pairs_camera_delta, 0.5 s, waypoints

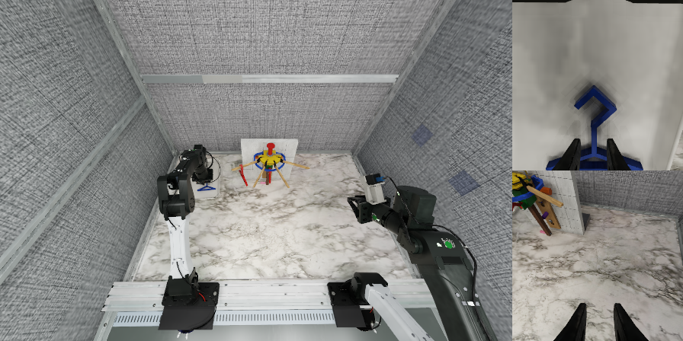R 338 100 595, -20 -24 95, 97 -18 16, 27. L -274 69 950, -2 54 84, 99 -9 8, 26. Camera 796, 0 -64 -77

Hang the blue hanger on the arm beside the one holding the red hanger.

R: position x=+0 y=+0 z=+0 rotation rx=+0.0 ry=+0.0 rz=+0.0 grip=-1 | L: position x=+0 y=+1 z=+6 rotation rx=+0.6 ry=+0.4 rz=-0.3 grip=+1
